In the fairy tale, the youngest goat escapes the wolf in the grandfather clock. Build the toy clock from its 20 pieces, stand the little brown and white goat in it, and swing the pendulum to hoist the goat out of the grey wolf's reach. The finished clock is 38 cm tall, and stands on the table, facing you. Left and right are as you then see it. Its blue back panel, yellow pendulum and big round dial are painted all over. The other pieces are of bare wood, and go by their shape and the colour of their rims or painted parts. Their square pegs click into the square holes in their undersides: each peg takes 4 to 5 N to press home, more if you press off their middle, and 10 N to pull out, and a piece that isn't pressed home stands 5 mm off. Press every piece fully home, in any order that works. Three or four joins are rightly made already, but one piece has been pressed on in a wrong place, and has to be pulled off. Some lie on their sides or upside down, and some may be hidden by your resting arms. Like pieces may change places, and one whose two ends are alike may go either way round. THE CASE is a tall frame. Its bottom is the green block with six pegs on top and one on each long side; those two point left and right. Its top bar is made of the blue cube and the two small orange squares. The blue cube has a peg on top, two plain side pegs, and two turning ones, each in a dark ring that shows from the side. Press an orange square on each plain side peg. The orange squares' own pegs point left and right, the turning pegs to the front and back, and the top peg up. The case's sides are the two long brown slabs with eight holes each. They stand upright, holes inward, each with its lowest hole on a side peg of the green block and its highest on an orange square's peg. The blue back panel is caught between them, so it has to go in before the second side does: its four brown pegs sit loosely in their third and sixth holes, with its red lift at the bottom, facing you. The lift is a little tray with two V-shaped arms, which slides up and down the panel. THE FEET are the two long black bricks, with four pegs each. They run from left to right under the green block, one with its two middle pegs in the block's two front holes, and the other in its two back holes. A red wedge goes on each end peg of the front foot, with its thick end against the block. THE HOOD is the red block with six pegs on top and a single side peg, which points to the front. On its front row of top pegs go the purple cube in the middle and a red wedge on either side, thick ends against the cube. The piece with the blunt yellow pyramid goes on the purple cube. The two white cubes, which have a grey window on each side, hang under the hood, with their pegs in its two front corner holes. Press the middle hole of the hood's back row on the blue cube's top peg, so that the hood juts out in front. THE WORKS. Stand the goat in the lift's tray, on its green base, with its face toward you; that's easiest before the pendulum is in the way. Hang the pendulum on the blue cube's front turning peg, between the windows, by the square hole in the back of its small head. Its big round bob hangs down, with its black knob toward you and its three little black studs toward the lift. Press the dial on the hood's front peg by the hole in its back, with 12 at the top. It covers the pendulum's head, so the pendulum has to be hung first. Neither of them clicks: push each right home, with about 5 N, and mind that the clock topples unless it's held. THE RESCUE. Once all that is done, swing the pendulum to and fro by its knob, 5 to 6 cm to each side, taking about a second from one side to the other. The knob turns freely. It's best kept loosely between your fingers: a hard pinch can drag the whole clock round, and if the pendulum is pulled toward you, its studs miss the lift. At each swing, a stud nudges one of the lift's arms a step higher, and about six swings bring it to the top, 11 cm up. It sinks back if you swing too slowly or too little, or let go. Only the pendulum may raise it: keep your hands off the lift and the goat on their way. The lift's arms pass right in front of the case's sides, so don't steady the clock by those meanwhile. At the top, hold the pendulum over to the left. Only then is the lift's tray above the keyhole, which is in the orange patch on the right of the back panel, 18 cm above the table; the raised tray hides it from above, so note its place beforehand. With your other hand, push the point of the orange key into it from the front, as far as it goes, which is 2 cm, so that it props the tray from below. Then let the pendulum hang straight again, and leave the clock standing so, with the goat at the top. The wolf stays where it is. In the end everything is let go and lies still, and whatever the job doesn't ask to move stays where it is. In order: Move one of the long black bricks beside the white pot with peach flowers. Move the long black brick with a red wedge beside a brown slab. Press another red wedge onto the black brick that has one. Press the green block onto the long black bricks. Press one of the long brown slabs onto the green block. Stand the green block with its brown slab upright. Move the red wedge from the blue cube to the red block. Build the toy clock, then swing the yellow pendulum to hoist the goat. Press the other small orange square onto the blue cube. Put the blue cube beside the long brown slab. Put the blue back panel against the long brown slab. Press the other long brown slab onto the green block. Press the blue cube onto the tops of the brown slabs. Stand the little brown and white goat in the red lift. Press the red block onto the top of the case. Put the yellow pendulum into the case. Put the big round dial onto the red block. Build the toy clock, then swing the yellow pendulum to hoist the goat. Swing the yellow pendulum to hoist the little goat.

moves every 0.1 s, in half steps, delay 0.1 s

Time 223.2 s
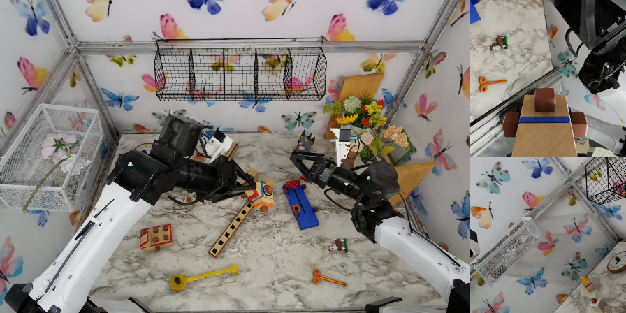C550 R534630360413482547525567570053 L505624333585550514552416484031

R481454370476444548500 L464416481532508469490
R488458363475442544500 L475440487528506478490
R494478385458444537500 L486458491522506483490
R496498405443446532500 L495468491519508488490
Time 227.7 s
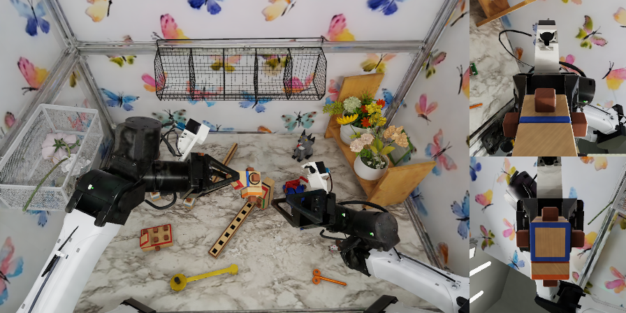C550 R522624326408461508465588532053 L498613330593532520537413468031

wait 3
L500502503
L500502503
L500504503
L501504501
L501504501
hold
hold
R489498502
R480494504
R466492506
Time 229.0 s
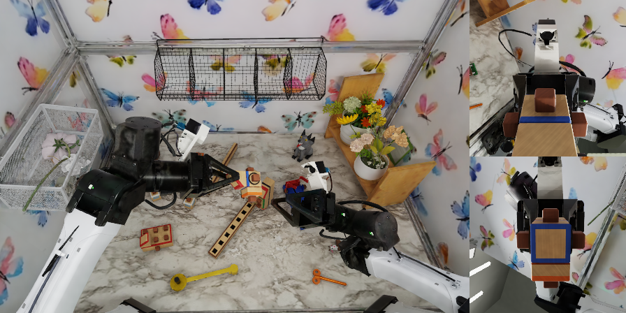C550 R521624326408460508465588532053 L498613331593531520536413468031

R459490505
R453488504
R453488507
R453486507
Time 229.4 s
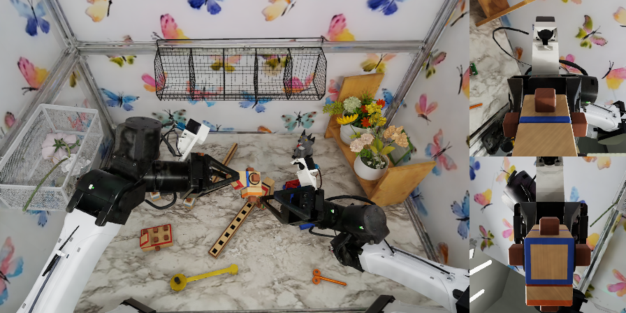C550 R515622326409460506464588532053 L498613331593531520537413468031

R454488509
R460490506
R466492506
R474496504
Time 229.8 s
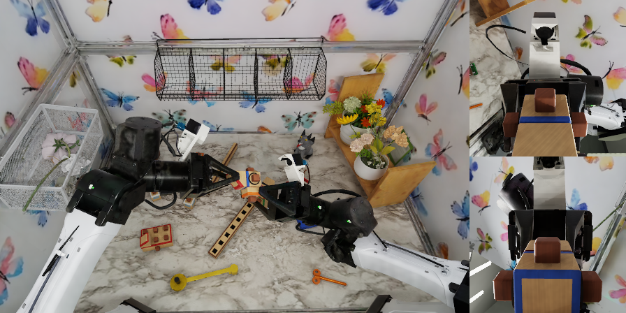C550 R508619327409460507464588532053 L498613331593531520537413468031

R481498503
R487502501
R493502498
R499496493
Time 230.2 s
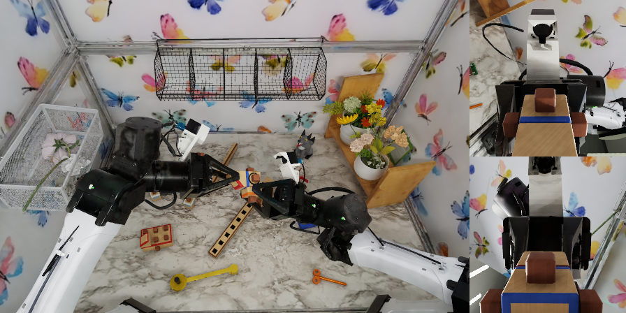C550 R505618328408461508465588532053 L498613331593531520537413468031

R503490489
R505488488
R506486486
R506486486
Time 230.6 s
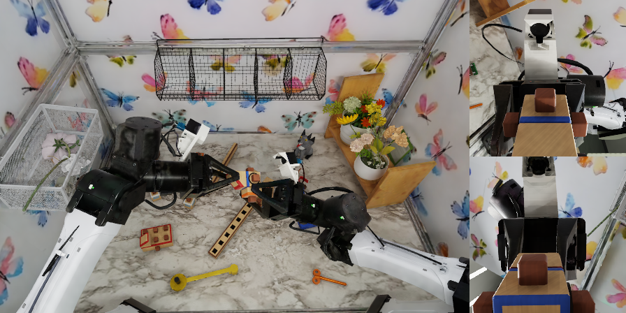C550 R505619328408462509466589531053 L498613331593531520537413468031

R505488488
R505488488
R505486488505498503500
R505486488505498503500
R505486488505498503500
R505488488
R505488488
R505488488
R505488488
R505488488
R507484483505494503500
R507482481508492503500
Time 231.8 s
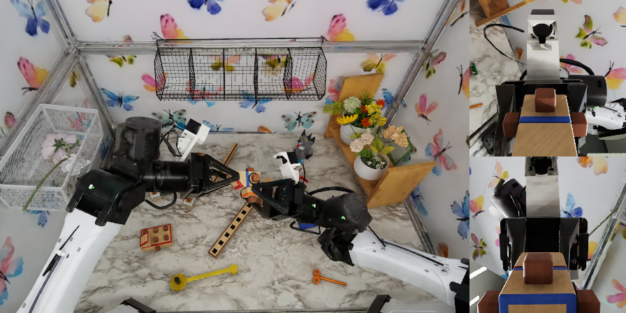C550 R505618328408462509466589532053 L498613331593531520537413468031

R505486482507492502500
R504492486506494500500
R502500493
R500504500501498499500
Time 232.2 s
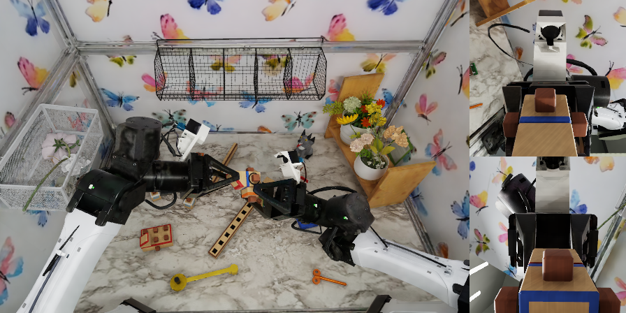C550 R505617327408461507465588533053 L498613331593531520537413468031

R500506503
R500506503
R499506501
R497506500
R497506500
R497506500
R499506501
R499506501
R499506501
R497506500
R499506501
R497506500
R499506501
R499506501
R499506501
R499508501
R499508501
R499508501
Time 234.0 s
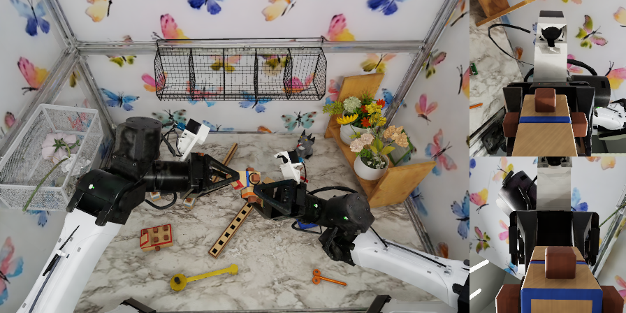C550 R505617326408461506465587533053 L498613331593532520537413468031

R499506501
R500506503
R498506504
R500506503
R499506501
R499506501
R499506501
R499506501
R499506501
R499506501
R499506501
R499504501
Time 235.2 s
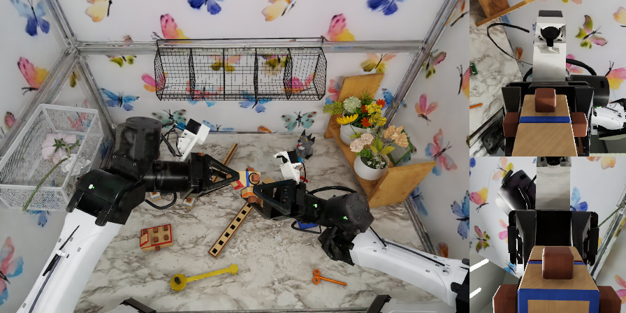C550 R505617326408461505465587533053 L498613331593532520537413468031

R499504501
R499504501
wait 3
R500502500497500500462
R500502500497500500462
R501502501497500500480
R501502499497500500486
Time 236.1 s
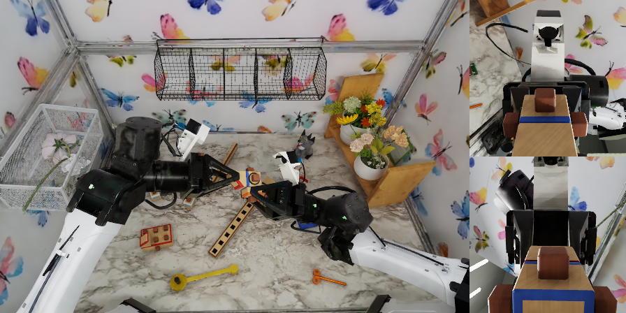C550 R505617327408461505465588533031 L498613331593532520537413468031

R500502500497500500486
R500502500497500500486
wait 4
R508502515496506501490 L495490497503498497490
R512504529494514502490 L491482492506498498490
R516504539493518504490 L487474488509498495490
R523506549491524505490 L484468485512496495490
R526506557490528506490 L481462482513496494490
R530506564490530506490 L477458480515496492490
R533506570487534506490 L476454479517496493490
R535508573485536508490 L473452476517494493490
R529506565487532506490 L481456469515498492490
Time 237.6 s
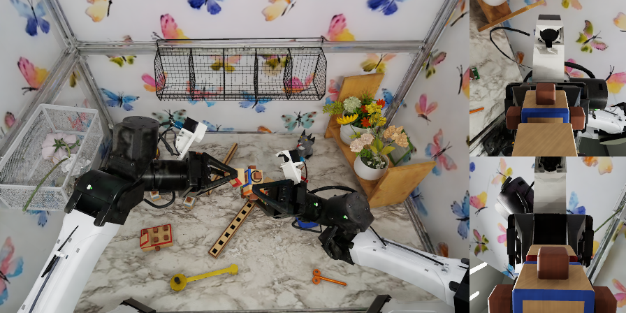C550 R507618330409460511466588534031 L497612331592530523537413467031

R514504531493516504490 L490468474509502495490
R500502497497500500490 L498492491500504500490
R494504478501492499490 L500506500496504501490
R492504470503486497490 L499512501493506504490
